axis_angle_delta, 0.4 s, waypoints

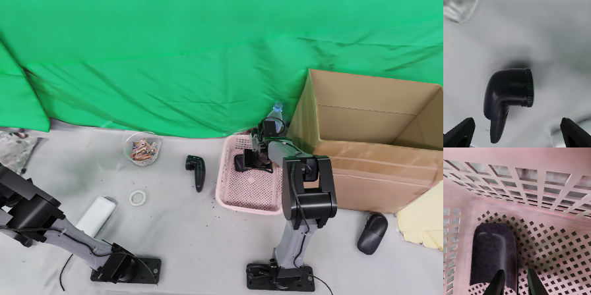R 380 -142 26, 27 27 -92, 11 -96 -25, 25. L 155 572 99, 6 4 -100, 58 -81 1, 92. Camera -109 -40 877, 55 0 -84, 4 -100 2

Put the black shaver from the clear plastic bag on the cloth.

right position: 0.0 0.0 0.0; gripper: 0.0
left position: -0.9 0.8 -2.0; rotation: 0.25 -0.05 0.97 2.3; gripper: 9.2
